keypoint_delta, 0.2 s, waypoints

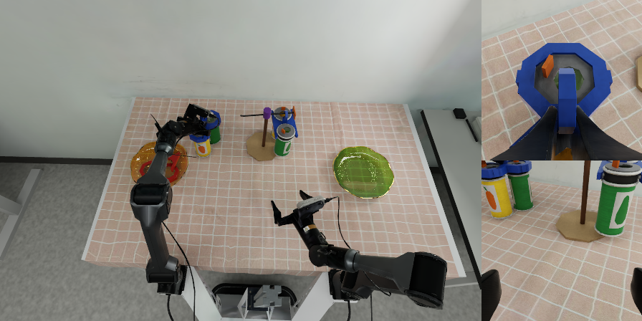R 151 866 330, -33 34 88, 94 0 35, 101. L -166 867 658, 36 67 64, 87 1 -50, 9. Camera 1034, -1 87 49, 100 1 0

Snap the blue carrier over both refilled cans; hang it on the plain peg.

R500500500496500498504500502 L499490500493495510508495501
